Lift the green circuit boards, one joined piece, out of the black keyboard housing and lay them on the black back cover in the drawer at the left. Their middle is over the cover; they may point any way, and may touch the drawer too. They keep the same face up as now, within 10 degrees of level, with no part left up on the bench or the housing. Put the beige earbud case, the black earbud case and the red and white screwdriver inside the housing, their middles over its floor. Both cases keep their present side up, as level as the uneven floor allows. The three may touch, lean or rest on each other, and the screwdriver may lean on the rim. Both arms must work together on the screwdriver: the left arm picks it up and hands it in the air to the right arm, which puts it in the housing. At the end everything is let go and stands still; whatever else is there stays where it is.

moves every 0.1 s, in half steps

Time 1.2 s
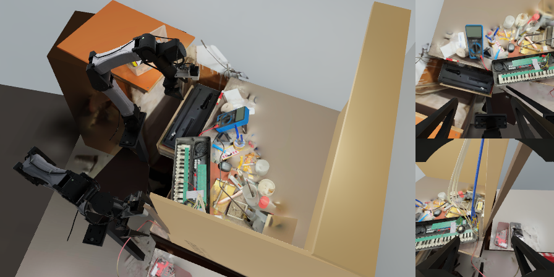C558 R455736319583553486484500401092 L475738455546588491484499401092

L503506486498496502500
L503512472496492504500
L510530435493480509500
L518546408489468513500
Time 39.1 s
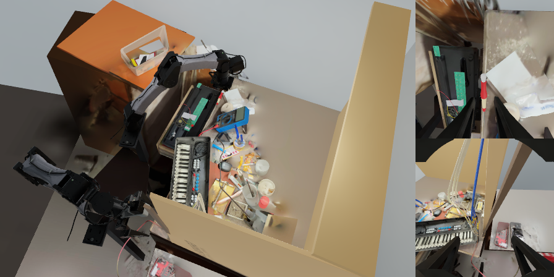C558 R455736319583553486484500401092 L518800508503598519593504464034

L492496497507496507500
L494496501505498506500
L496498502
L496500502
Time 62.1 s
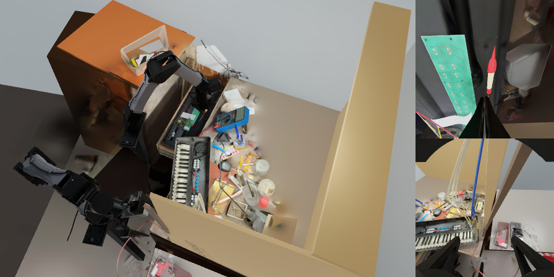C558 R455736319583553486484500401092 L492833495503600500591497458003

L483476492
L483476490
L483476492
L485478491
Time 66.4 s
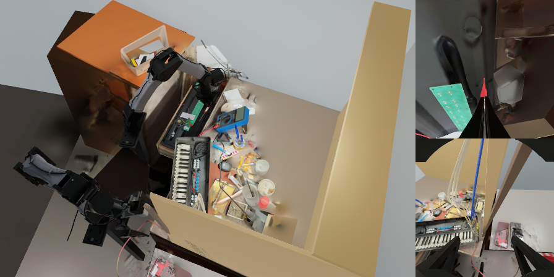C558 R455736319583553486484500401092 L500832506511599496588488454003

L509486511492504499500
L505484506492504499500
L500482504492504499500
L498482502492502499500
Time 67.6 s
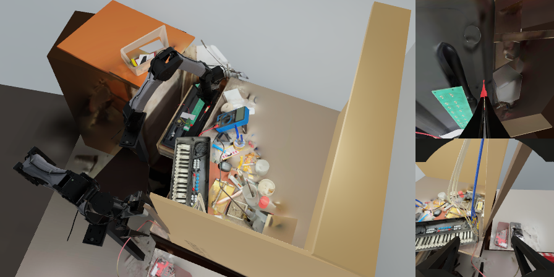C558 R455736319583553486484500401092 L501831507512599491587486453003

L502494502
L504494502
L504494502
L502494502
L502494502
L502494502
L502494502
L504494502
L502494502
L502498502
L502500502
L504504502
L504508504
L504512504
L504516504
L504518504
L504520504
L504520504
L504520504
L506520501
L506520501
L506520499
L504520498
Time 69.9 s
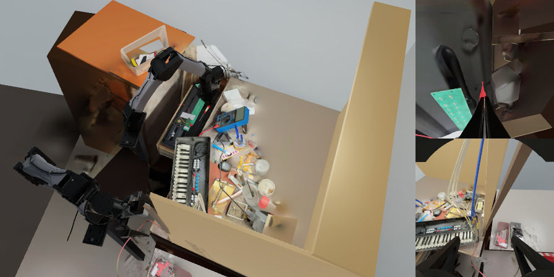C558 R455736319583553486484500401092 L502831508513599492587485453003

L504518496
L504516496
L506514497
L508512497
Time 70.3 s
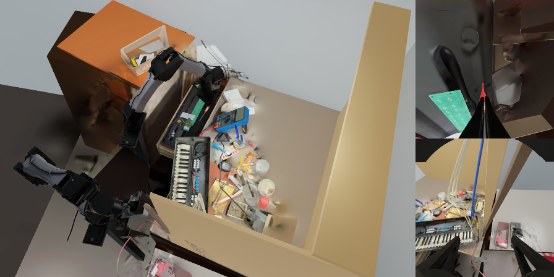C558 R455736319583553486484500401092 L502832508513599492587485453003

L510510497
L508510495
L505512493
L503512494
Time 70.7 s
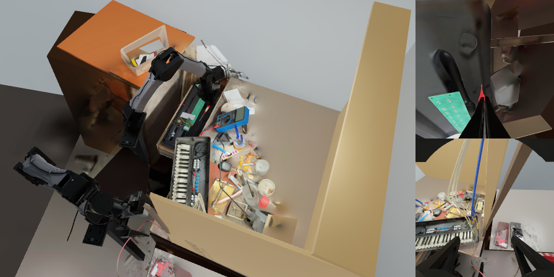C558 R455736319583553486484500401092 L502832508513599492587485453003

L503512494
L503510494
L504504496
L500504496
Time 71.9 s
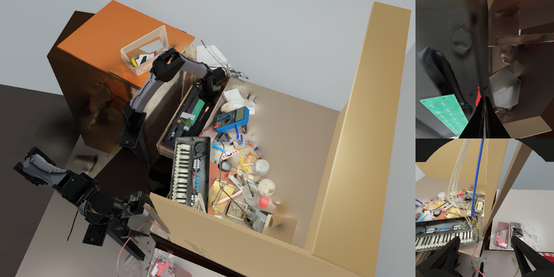C558 R455736319583553486484500401092 L503833507513599491587485454003

L503476506
L499476510
L493480511
L489482513
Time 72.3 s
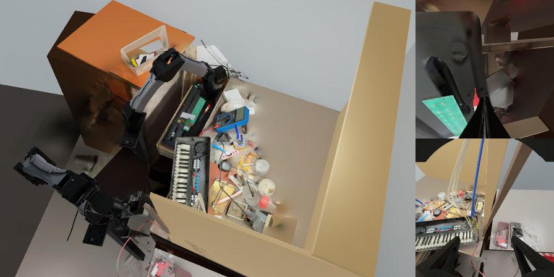C558 R455736319583553486484500401092 L506831509515599493587484454003

L487486513499502506500
L488490519499502506500
L486498523497502506500
L484506526497502508500
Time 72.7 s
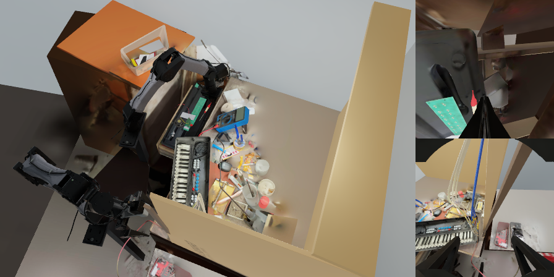C558 R455736319583553486484500401092 L508830511516599494587483454003

L482508526495502509500
L480506518495504509500
L479502512497504508500
L476500506497504508500
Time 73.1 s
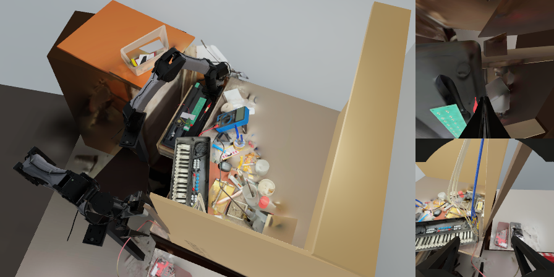C558 R455736319583553486484500401092 L508831514515599493587483455003

L478500504497504506500
L478500504497504506500
L478500504497504506500
L478500504497504506500
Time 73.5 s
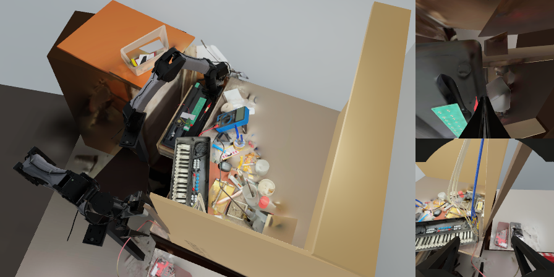C558 R455736319583553486484500401092 L508830514514599493587484454003

L482500504497502506500
L488500501
L494500499
L498500496
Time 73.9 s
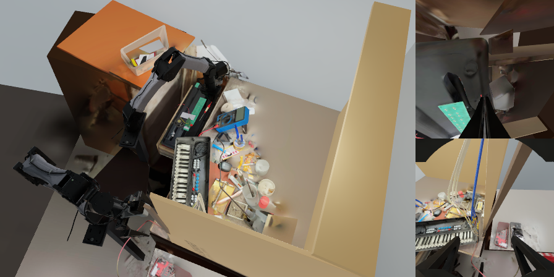C558 R455736319583553486484500401092 L506830514512599491587485454003

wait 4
L502504500
L502506500
L502510500
L502514500
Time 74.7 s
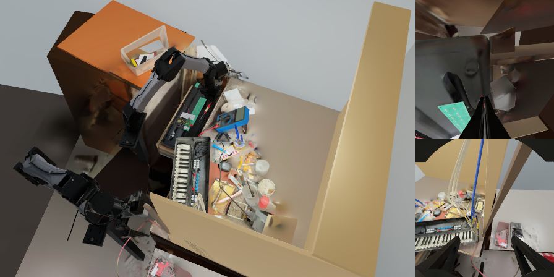C558 R455736319583553486484500401092 L505831514511599491587486454003

L504514500
L506516501
L506516501
L508516503
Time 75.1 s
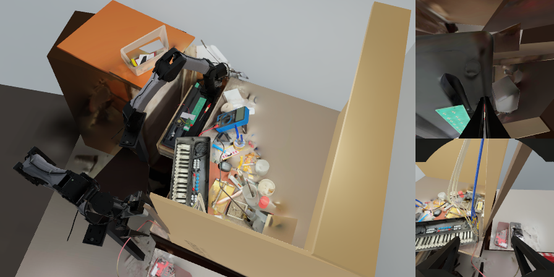C558 R455736319583553486484500401092 L505833514510599490588487454003

L510514503503500494500
L510514503503500494500
L508514503
L506514501
L506514501
L506514501
L504514502
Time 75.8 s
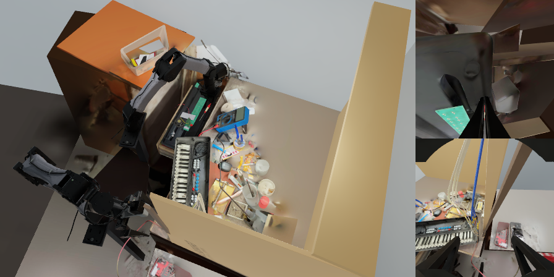C558 R455736319583553486484500401092 L505833514510599490587486454003

L504514502
L504514502
L504514502
L504514502
L504514502
L504514502
L504514502
L504514502
L506514499
L508514499
L510514499
L510512499
L512512499
L514512499
L516512499
L518512496
L518512496
L520512496
L520512496
L520512496
L518512496
L518512496
L516512497
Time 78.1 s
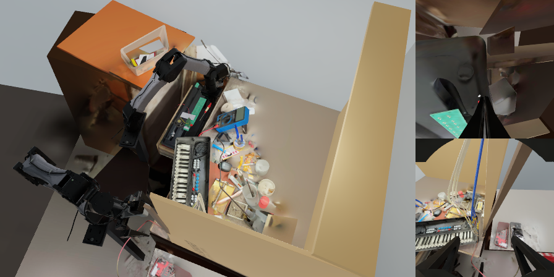C558 R455736319583553486484500401092 L507833514512599491587485453003

L506510497
L502490502
L500490500
L500490500
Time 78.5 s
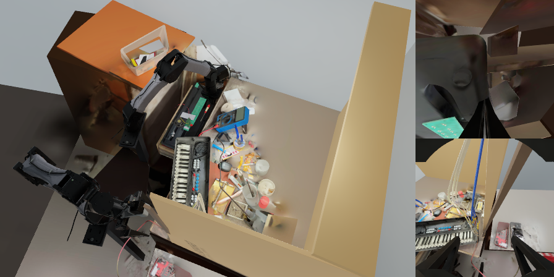C558 R455736319583553486484500401092 L507836513512599491587486454003

L500490500
L500490500
L500490500
L502490500
L502490502
L502490502
L504488502
L504484502
L504478502
L504472502
L502466502
L504460502
L502454502
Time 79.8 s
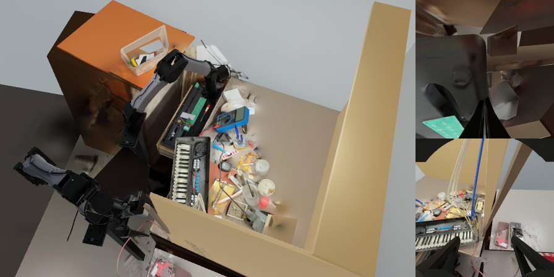C558 R455736319583553486484500401092 L507835513511599491588486454003

L502448502
L502444500
L500442498
L486448477502498498505
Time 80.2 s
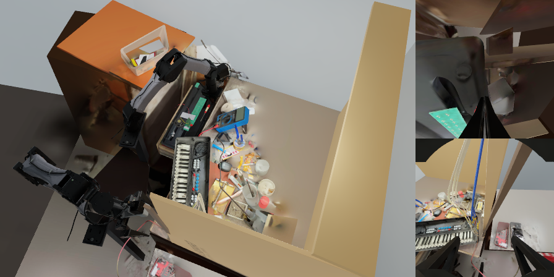C558 R455736319583553486484500401092 L508832513512599492587486454003

L472456456500496498505
L456470438498496498505
L460480437500494496500
L466486441501492492505
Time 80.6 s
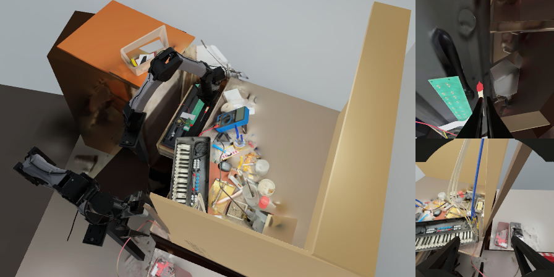C558 R455736319583553486484500401092 L500829503509599490588488455008

L471484442501492490500
L475484448501492488505
L479484452503492486500
L489492463501492488500
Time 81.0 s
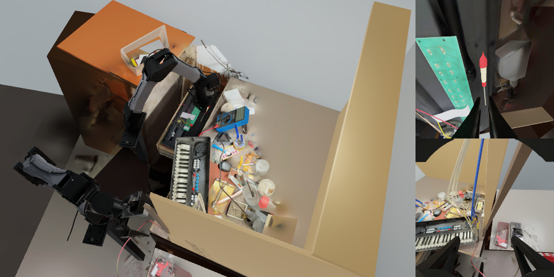C558 R455736319583553486484500401092 L494829494510599490589487456013

L495496472501494490500
L502500482501496490500
L499502484501496492500
L497498486501496492500
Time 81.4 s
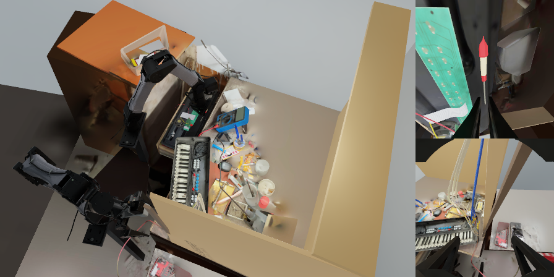C558 R455736319583553486484500401092 L492831490512599491590486458013

L499494492501498492500
L502490496501498494500
L504488500501498494500
L502488500
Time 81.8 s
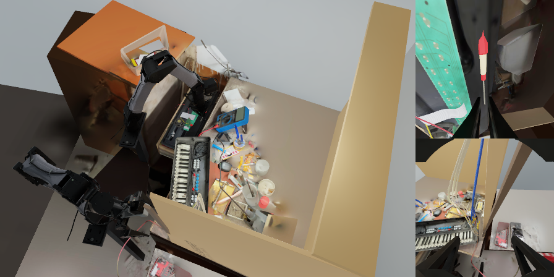C558 R455736319583553486484500401092 L492831489513599491590485459013

L500488500
L500488500
L500490500
L500494500
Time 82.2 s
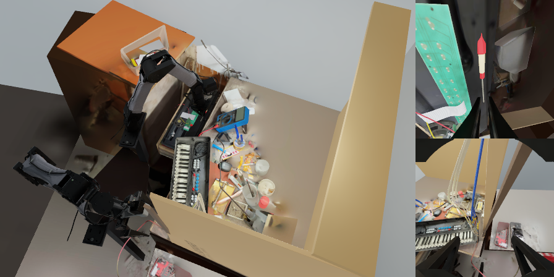C558 R455736319583553486484500401092 L492830489515599492590484459013

hold
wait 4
L500502500
L502506500
L502510500
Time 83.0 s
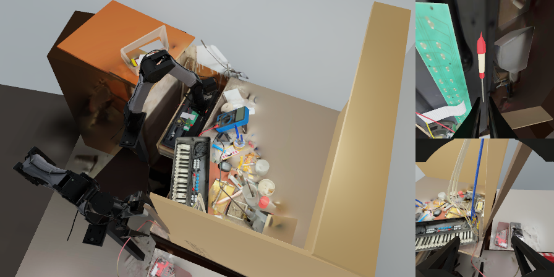C558 R455736319583553486484500401092 L492830489515599492590483459013

L502514498
L502518498
L500524496
L499528494
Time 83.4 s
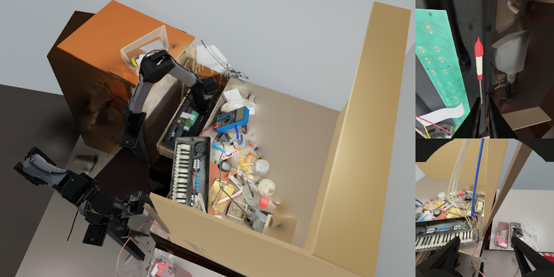C558 R455736319583553486484500401092 L493830489517598493589482459013

L495532494
L493534493497502506500
L491540491497502506500
L491542491497502508500
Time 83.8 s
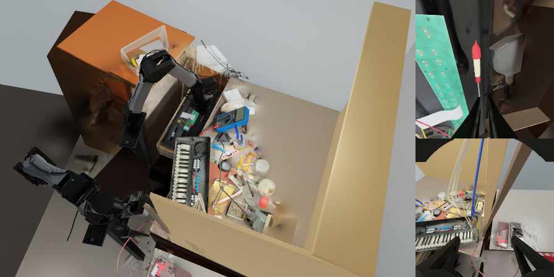C558 R455736319583553486484500401092 L494830490519598493589480459013

L489544489497502508500
L489542489495502509500
L491538489497502508500
L491538489497502508500
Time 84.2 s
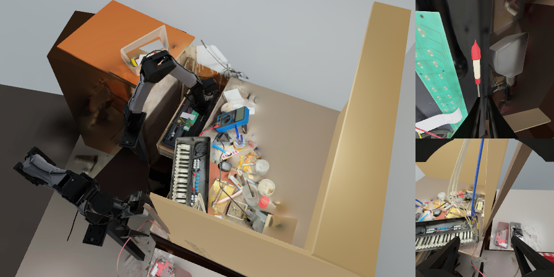C558 R455736319583553486484500401092 L495831490519598493589480459013

L491538489497502508500
L491536489497502508500
L489536491497500508500
L489534489497500508500
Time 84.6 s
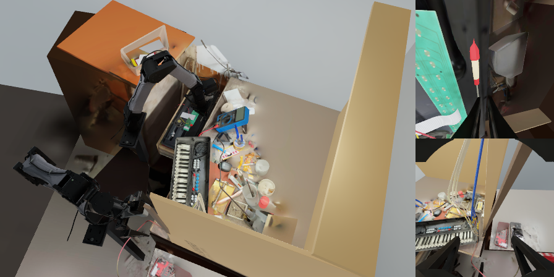C558 R455736319583553486484500401092 L495831489519598493589480459013

L489534491497500510500
L487534489497502510500
L489528491497502508500
L496514498
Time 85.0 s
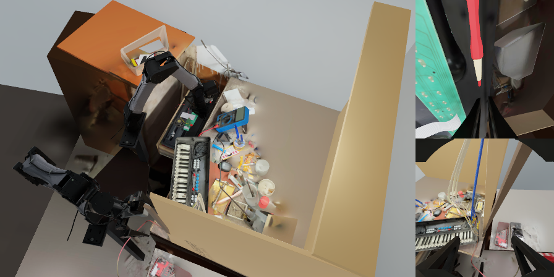C558 R455736319583553486484500401092 L494835488516598492589482459013

L498508500
L498508500
L498508500
L498506500
L498506500
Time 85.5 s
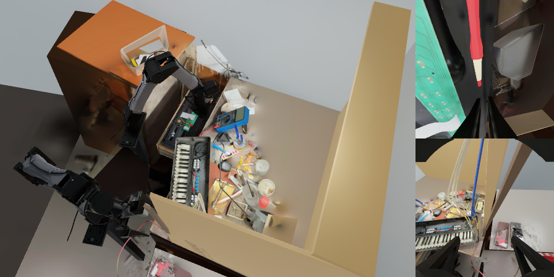C558 R455736319583553486484500401092 L494835488516598492589482459013

L496506498
L496506498
L494508499
L494506499
L494506499
L494508499
L494508499
L494510499
L494510499
L494510499
L494510499
L494512499500500502506
L494512499500500502506
L494512499500500504506
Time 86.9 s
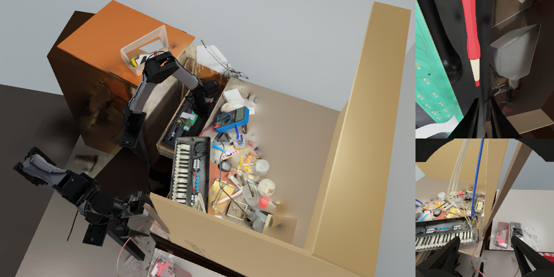C558 R455736319583553486484500401092 L495835488517598491589481459019

L492512499
L490514499
L488514499
L488514499
L488514499
L488514499
L488514499
L488514501
L488514499
L488514499
L488514501
L488514499
L488514499
L488514499
L488514499
L488514499
L490514499
L494516501
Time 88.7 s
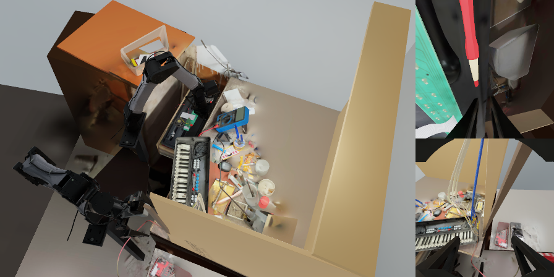C558 R455736319583553486484500401092 L495835488517598491589481459021

L496516500
L500516500
L498518498
L498518498
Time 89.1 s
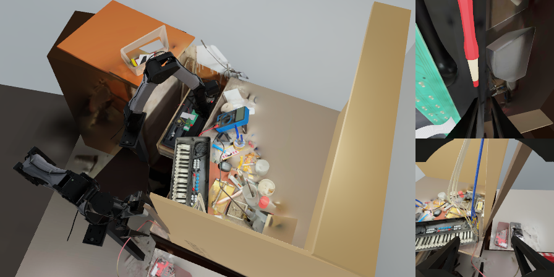C558 R455736319583553486484500401092 L496835488517598491589481459021

L494518497500500504495
L494518497500500504495
L492518497500500504492
L491518495500500504495
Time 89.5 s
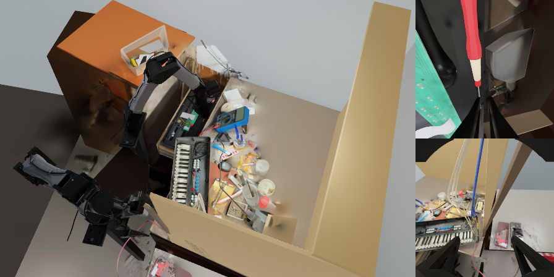C558 R455736319583553486484500401092 L497835488517598491589481459014

L491518495500500504494
L493518495
L493518495
L493518495
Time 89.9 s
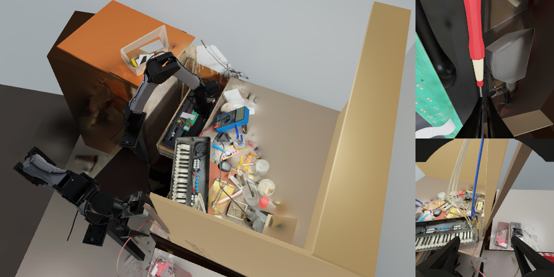C558 R455736319583553486484500401092 L497835488517598491589481458008

L493518495
L493518495
L493518495
L493518495
L493518495
L491518495
L491518495
L491518495
L491518495
L491518495
L491518495
L491518495
L491518495
L491518495
L491518495
L493512495
L494508497
L496502496
L496498498
L498492498
L498488500
L496484498
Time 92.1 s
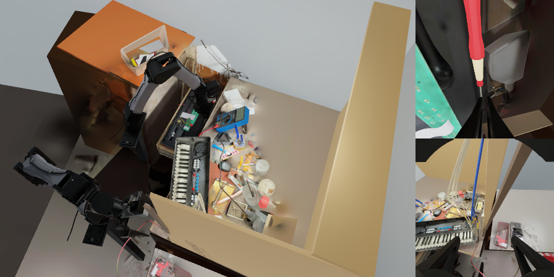C558 R455736319583553486484500401092 L498835489517598491589481458008

L496478498
L496474498
L496470498
L496466500
L498460504
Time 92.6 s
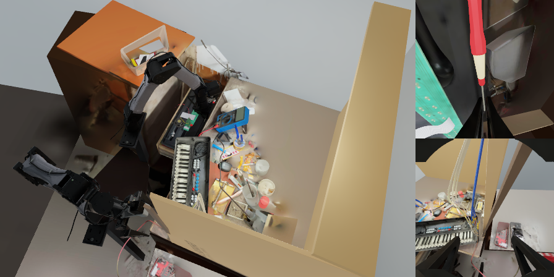C558 R455736319583553486484500401092 L497835488516598490589482458008

L501456506
L503452506
L505452514
L510450519504496496500
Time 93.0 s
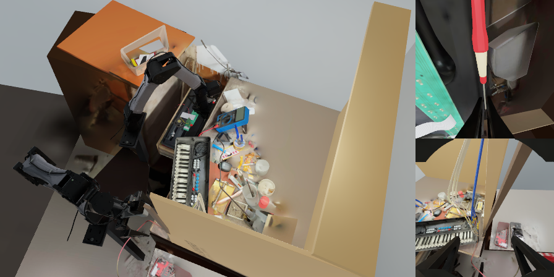C558 R455736319583553486484500401092 L496834488514599490589483458008

L517450537506494495505
L519454552508492495505
L520460562508492495511
L512474569508490497509
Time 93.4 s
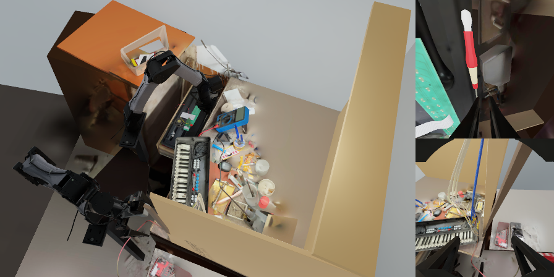C558 R455736319583553486484500401092 L501830492518598492589480460017

L499488558506494501506
L494494545504496504500
L493492533505500506500
L497490530504502504500
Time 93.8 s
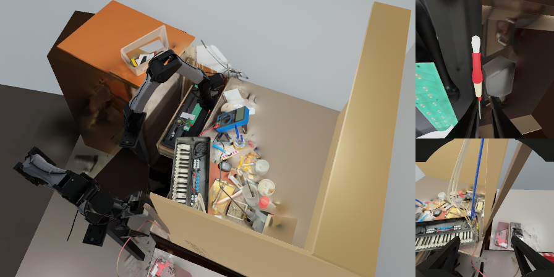C558 R455736319583553486484500401092 L503832497518598493591480463022

L494486527504502502500
L492484525
L490482523
L492482521
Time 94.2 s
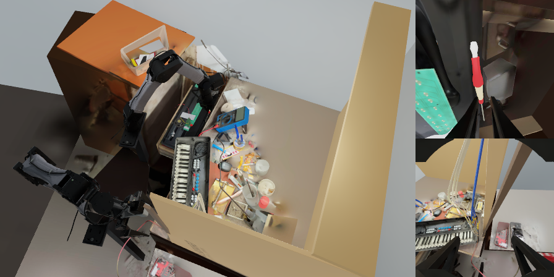C558 R455736319583553486484500401092 L503833498518598493591480462022

L492482519
L494480519
L494482517
L497482512
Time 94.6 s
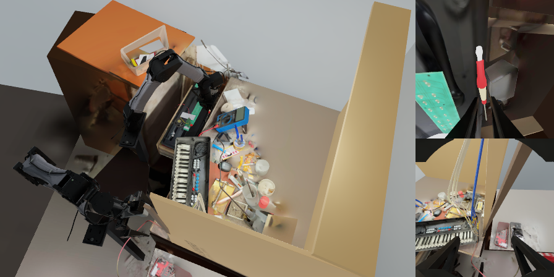C558 R455736319583553486484500401092 L502833500518598493591481462022

L499484506
L502486504
L506486503
L506486503
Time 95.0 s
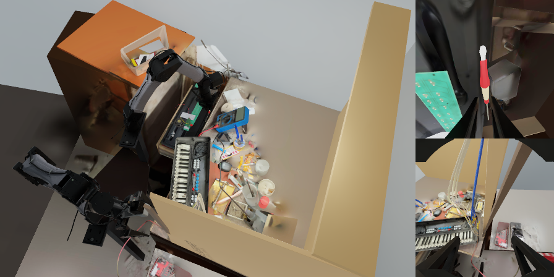C558 R455736319583553486484500401092 L501833500516598493591483462022

L508486503
L506486501
L506488501
L504492502
hold
